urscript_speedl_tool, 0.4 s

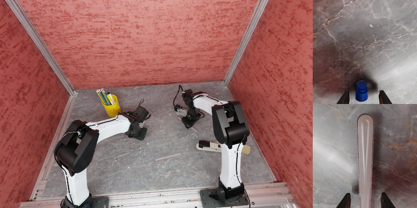R 183 796 465, 1 100 -1, 71 0 71, 38. L -112 796 397, 6 98 21, 95 1 -32, 38. Camera 816, -1 79 62, 100 2 0

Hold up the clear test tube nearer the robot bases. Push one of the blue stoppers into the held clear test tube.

speedl(in_tool([0.000, -0.001, -0.001, 0.00, 0.00, 0.00]), a=5) # right
rq_move(153) # right
speedl(in_tool([0.001, 0.000, -0.001, 0.00, 0.00, 0.00]), a=5) # left
rq_move(153) # left
